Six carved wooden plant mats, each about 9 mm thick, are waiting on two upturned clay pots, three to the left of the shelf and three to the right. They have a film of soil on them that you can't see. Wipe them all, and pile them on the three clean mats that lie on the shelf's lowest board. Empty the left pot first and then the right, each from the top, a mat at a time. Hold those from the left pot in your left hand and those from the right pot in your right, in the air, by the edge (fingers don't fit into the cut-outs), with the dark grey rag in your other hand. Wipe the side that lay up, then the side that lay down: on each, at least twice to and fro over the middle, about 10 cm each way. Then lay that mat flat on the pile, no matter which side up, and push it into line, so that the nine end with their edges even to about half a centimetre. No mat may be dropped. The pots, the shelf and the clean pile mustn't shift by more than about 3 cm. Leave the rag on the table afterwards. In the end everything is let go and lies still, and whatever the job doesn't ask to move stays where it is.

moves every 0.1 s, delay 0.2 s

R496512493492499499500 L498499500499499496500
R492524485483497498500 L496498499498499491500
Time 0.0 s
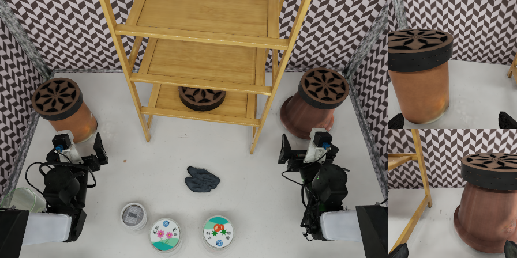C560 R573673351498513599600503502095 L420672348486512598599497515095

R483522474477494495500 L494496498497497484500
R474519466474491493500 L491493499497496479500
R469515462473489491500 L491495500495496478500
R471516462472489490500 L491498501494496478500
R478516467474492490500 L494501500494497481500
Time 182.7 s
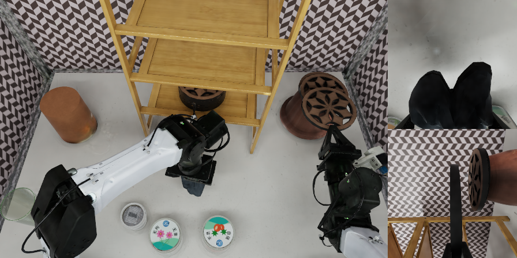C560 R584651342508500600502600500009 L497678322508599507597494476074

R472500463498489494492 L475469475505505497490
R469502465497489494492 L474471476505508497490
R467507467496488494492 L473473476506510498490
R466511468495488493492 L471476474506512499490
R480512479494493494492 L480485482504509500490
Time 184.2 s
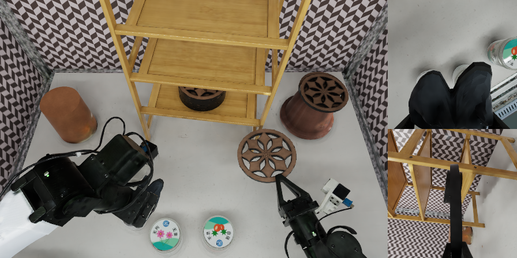C560 R544654311462504592519598504009 L468649296523595522584492446074

R464486495509492498492 L472485481507515505490
R459486496509490499492 L483485491507512503490
R460481498510490501492 L496489503506508502490
R460477499511490504492 L509490515505505501490
R457473499512489505492 L513491517504503500490
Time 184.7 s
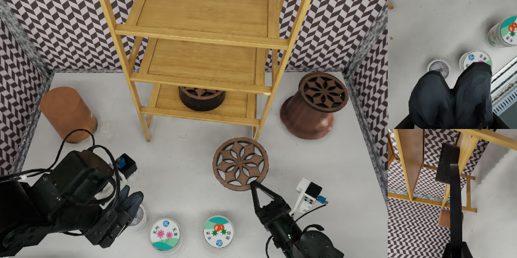C560 R530659310453509588529595506009 L460643291526593526576498435074

R454468498513487507492 L512492516504502499490
R451464498513486508492 L511493514505501498490
R449460498513485509492 L508491512505501497490
R450459497513485510492 L507492511505501497490
R455462497512486509492 L507493510504501498490
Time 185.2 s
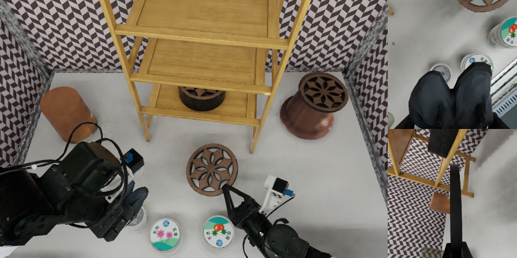C560 R512663311440511580535592514009 L463643294524593526574499433074

R462467496511488508492 L507494508504501498490
R468469496510490507492 L506494508504500498490
R472472496509491507492 L506494508504500498490
R476474496508492506492 L506495507503500498490
R479475497507493506492 L504497505
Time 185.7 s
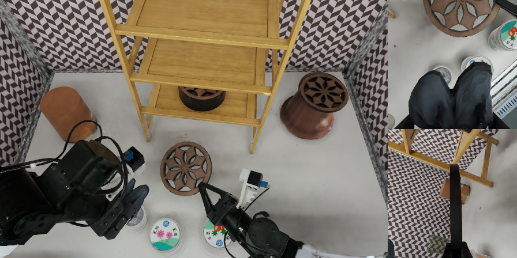C560 R501661310433506574532592522009 L463642295525593527574500433074

R481476497507493506492 L502498502
R482477497506494505492
R482479497506494505492
R483479497506494505492
R485480497506495505492
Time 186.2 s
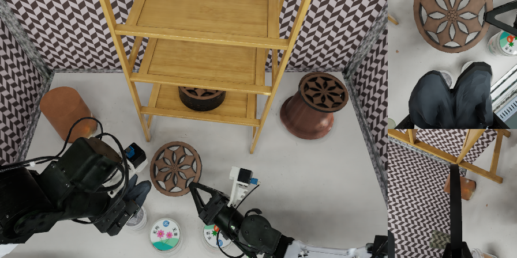C560 R496660310429504570531591526009 L465641296526592529574500433074

R488479497505496505492
R490478497505496505492
R491478497505497505492
R492479497505497505492
R493479498505497505492
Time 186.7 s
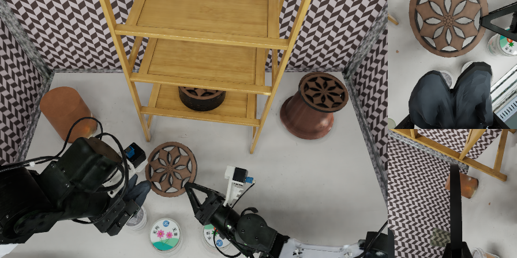C560 R495661310428504569531591527009 L465641296526592529574500433074

R494481498504498505492
R497486499503498504492
R499492499502499502492
R500495499
R501497500
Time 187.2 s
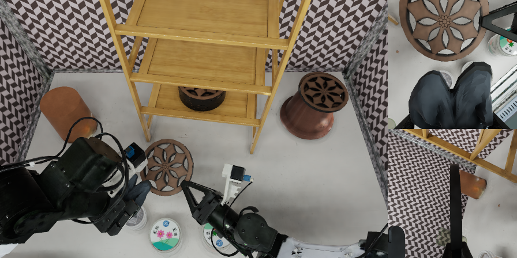C560 R493656310426499567527591531009 L465641296526592529574500433074

R501498500
hold
hold
hold
L505513506
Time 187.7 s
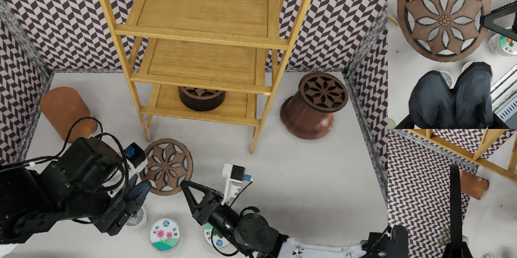C560 R493655309426498567526591532009 L465641296527592529574500433074

L510525513499501500490
L514535518
L516540522
L519540524500501498490
L518533522500501496490
L518530520500501496490
L518528519500501496490
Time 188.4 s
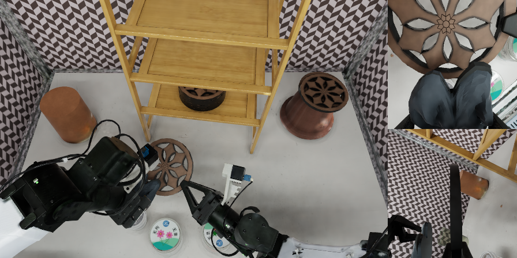C560 R493655309426498567526591532009 L468655303524593527574501433074

L517527516500501497490
L515526514
R498500498 L520512520
R496497495 L526502526
R494495494501497503492 L525498526
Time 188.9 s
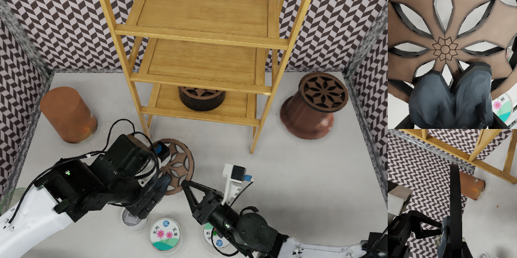C560 R494658311428502570531591529009 L474662309526593527574500432074

R491492490502495505492 L526492528
R489492488502495505492 L525493527
R489492489502495505492 L521496522
R490492490502496505492 L521496523
R491492491502496505492 L520497522497500501490
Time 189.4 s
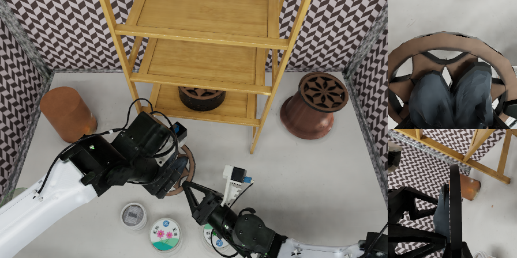C560 R493659310428503570532591529009 L484656320528591530574499432074

R491491491502496505492 L518497521
R494490494502496505492 L501510501
R495489496502496505492 L484521483497500502490
R496488497503496505492 L477526475497500502490
R498486499503497506492 L473527471497500502490
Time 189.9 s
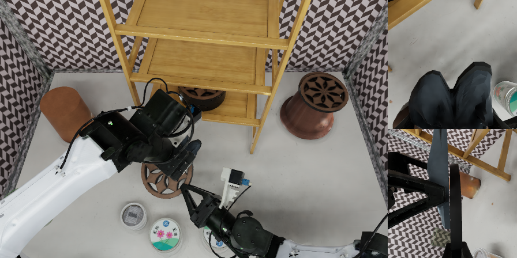C560 R492660309428504569532591528009 L489654324529591530573499432074

R500485501503498506492 L474527471497500501490
R501485502503499506492 L476526473497500501490
R502484503503499506492 L474527472497500502490
R503484504503500506492 L474527472
R504483504503500505492 L475526473
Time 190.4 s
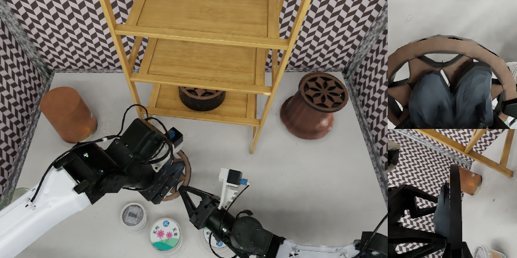C560 R492660308426504567531591529009 L479660313529591529573499432074

R502484501503500505492 L492513492
R500486499503499505492 L510502512
R498489498502499505492 L518498521497500502490
R496490496502498505492 L523494526
R493491492502497505492 L523493526
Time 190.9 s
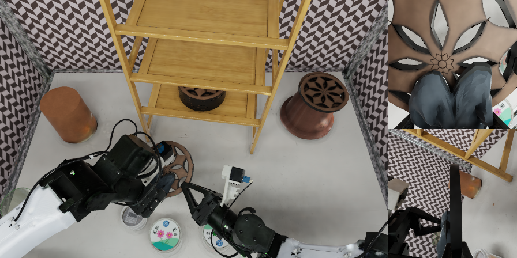C560 R493659310428503569531591529009 L477662311528591529573499432074

R493491491502497505492 L521494524
R491492490502497505492 L521494525
R491492491502496505492 L522495526497500501490
R491492491502496505492 L521496524
R494490494502497505492 L504508505497500501490
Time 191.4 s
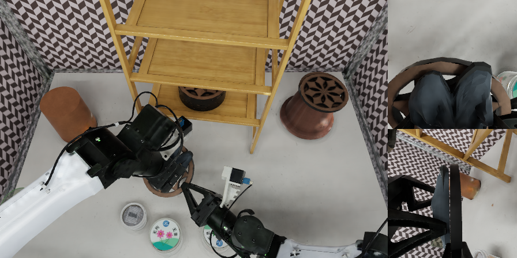C560 R493659309428503569531590529009 L488654323529591529573499432074

R495488495502497505492 L485519485497499502490
R496488497502496505492 L477525476497499502490
R498485499503497506492 L472527471497499502490
R500485501503498506492 L473527472497499501490
R501485502503499506492 L475526474497500501490
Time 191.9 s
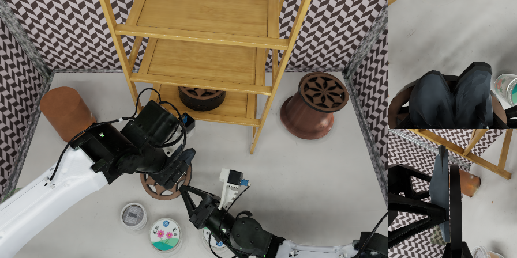C560 R492660308426504567531590529009 L484657318529591529573499432074

R502484503503499506492 L474527472497500502490
R503483504503499506492 L474527472
R504483504502499506492 L474526472498500502490
R503484503519500490492 L480511478
R502485501536500475492 L486497483
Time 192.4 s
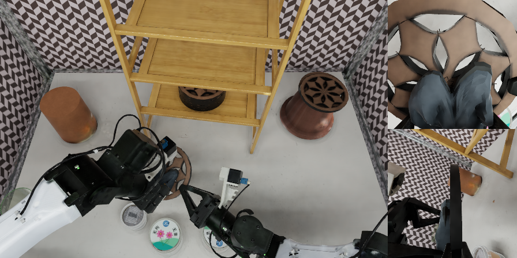C560 R492659309426502567531590531009 L474663308529591529573498432074

R501489501549500461492 L488485485498499502490
R500494501556501454492 L487476483498499502490
R500498501559502449492 L486468482
R501500502560503447492 L485467480499499502490
R501502503561504446492 L481473476498498503490
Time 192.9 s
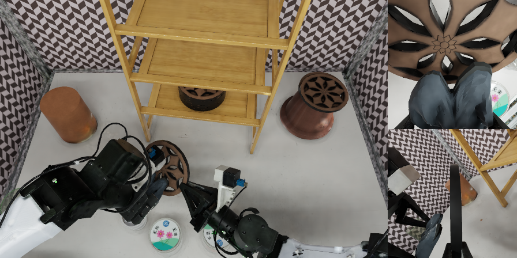C560 R492655308425498566558547567009 L470656304529591530573499432074

R501502503561504445492 L478477475497498504490
R501502503560504446492 L474485472496498505490
R501503503555504450492 L474489473495498505490
R501503503544503460492 L478496476495498505490
R501503503545503458492 L485496484496498504490
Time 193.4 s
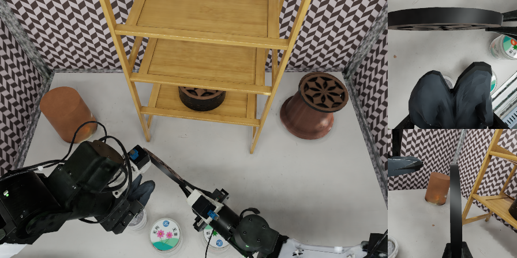C560 R492655308425498566557448563009 L463645295527591530573500432074

R501503503549503455492 L492494491497498503490
R501503503548503456492 L499494499
R501503503543503461492 L503496504499499500490
R501504503536503467492 L505501505
R501504503530503472492 L506501505
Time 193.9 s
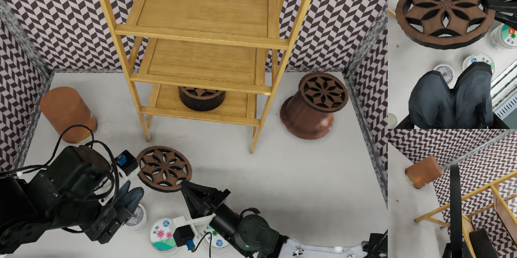C560 R492655309425498566524406524009 L461642293526592529574501432074

R501503503521502479492 L506500504
R501504503525503476492 L507499505500499499490
R501504503531503471492 L507499506
R501504503534503468492 L508498507501499498490
R502504504525503476492 L507498506
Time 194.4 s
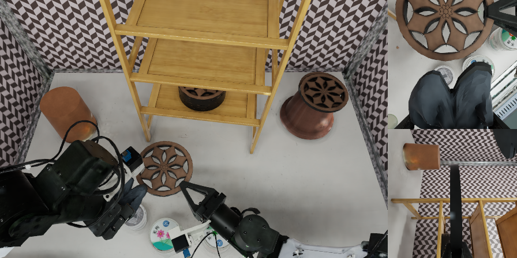C560 R492655309425498566494401489009 L463642295525593528574501432074

R502504504515502485492 L505499505
R501504504507502492492 L504499504
R501504503503501496492 L503500503
R501504503 L503500503
R501504503 L503500503
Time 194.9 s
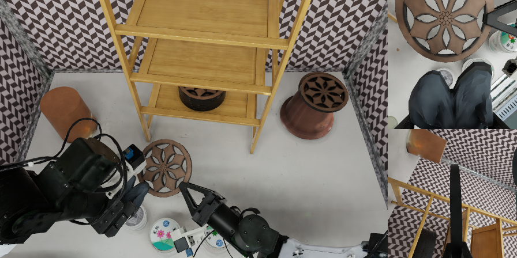C560 R492655309425498566475409468009 L463642295525592528574501432074

R501504503 L503500502
R500504502 L503500501
R500504501 L502501501
R499503500
R500502500
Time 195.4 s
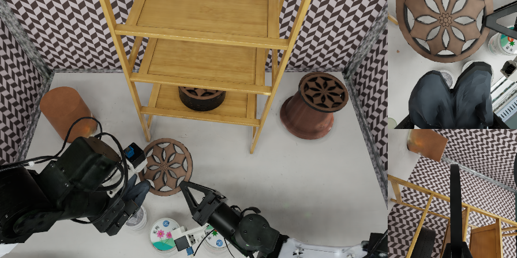C560 R493655309425498567474409468009 L464641296526592529574500433074

hold
hold
L505513506
L510526512
L512533515
L514537518498501500490
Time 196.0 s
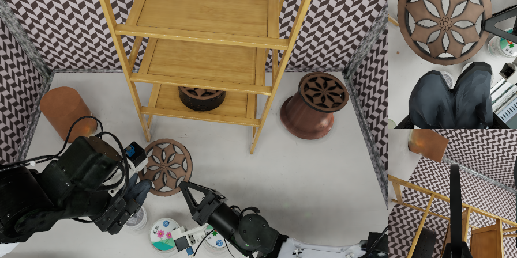C560 R493655309425498567474409468009 L466645298526592529574500433074

L516535522
L515529519
L515527516501503498490
L514525515501503498490
L512524514501502498490
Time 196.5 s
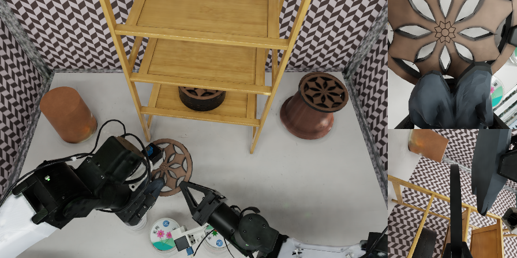C560 R493655309425498567474409468009 L471657304525593527575499434074

L511523513
R498500498 L517510519
R496497495 L523500525
R494494493501498503492 L523494526
R493489490502497504492 L525487529
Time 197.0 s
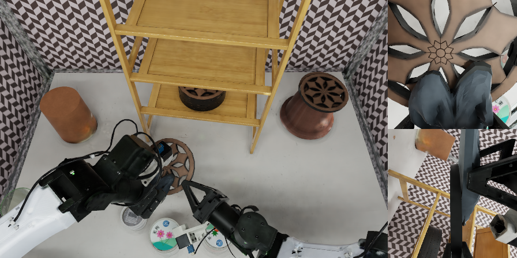C560 R494659311428503569469409472009 L477662311526593527574498433074

R492488489503497505492 L523486528
R492488490503497504492 L519489524
R493489491503498504492 L518491524498501502490
R493488492503498505492 L518491524498501503490
R493488492503498505492 L517491523498501502490
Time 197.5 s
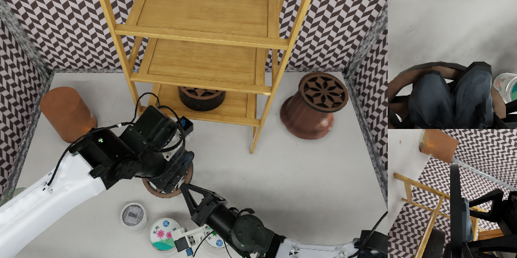C560 R493660310427504569469409472009 L487656321529591529574498433074

R495487494503498505492 L499504502498501503490
R497484497503498505492 L480516482498501503490
R498483498504498505492 L472520474498501503490
R500481499504498505492 L469521469498501503490
R501480501504499505492 L471519472
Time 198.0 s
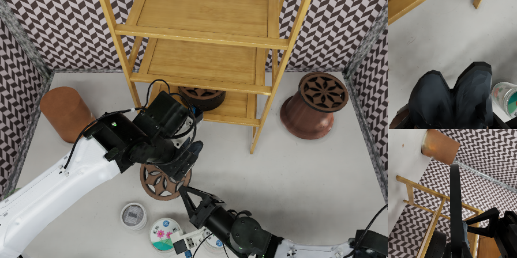C560 R492662309427505568468409473009 L488656322528592528574498433074

R502480502504499505492 L473519474
R503479503504500505492 L472519472
R504480503504500505492 L472520472
R503481503504500504492 L473520473
R501482500504499504492 L491508492
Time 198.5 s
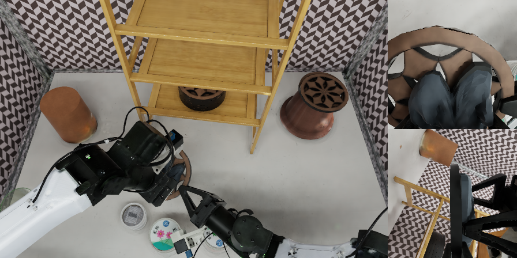C560 R492660309426504567470409472009 L478662311528592528574498433074

R499484498504499504492 L509497512
R498486496504499503492 L517491522
R496487494503499503492 L522488527
R495487492503498504492 L521488526
R494488492503498504492 L519489524
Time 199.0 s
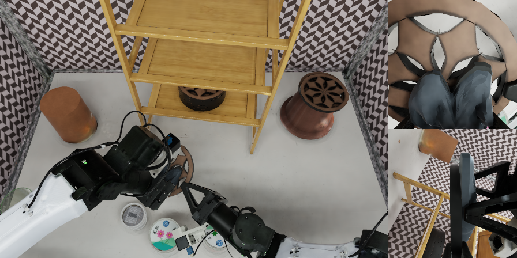C560 R493660310427503568469409472009 L481660314528592528574498433074

R493488492503498504492 L519489524
R492488491503498504492 L520489525
R493488491504498504492 L518490524
R495486495504498504492 L500503504498501502490
R497485497504498505492 L482515484498501503490
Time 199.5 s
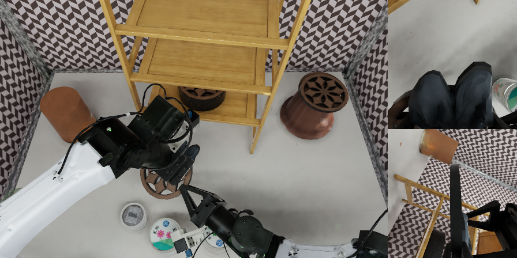C560 R492661309427504568469409472009 L491653325529591529574498433074

R498483498504498505492 L473520474498501503490
R500481500504499505492 L469521470498501503490
R501480502504499505492 L471520471
R502480502504499505492 L473519474
R503480503504499505492 L472519473
